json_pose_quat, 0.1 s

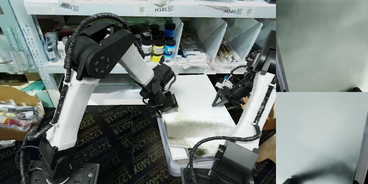R 346 -351 260, -6 52 -85, 12 -84 -53, 60. L 296 -117 263, 14 -50 -86, 11 -85 51, 69. Camera -210 17 844, 73 0 -68, 3 -100 3
{"right": {"position": [0.346, -0.351, 0.260], "rotation": [0.273, -0.960, -0.064, 0.014], "gripper": 0.060}, "left": {"position": [0.296, -0.117, 0.263], "rotation": [0.262, 0.961, 0.071, 0.052], "gripper": 0.069}}

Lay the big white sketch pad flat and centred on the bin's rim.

{"right": {"position": [0.332, -0.325, 0.269], "rotation": [0.330, -0.942, -0.044, 0.042], "gripper": 0.057}, "left": {"position": [0.312, -0.143, 0.280], "rotation": [0.303, 0.948, 0.057, 0.076], "gripper": 0.066}}
